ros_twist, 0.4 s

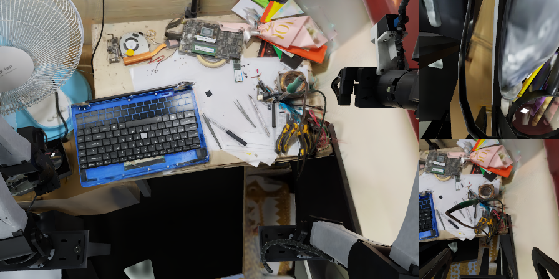R 275 -346 322, 49 2 -87, 2 -100 -2, 93. L 199 372 -168, 0 13 -99, 91 41 5, 13. Camera -5 -8 875, 30 -9 -95, -3 -100 9

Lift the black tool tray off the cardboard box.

right_twist: {linear: {x: 0.000, y: 0.000, z: 0.000}, angular: {x: 0.00, y: 0.00, z: 0.00}}
right_gripper: {position: 0.093}
left_twist: {linear: {x: -0.001, y: 0.001, z: 0.000}, angular: {x: -0.01, y: 0.00, z: 0.00}}
left_gripper: {position: 0.000}
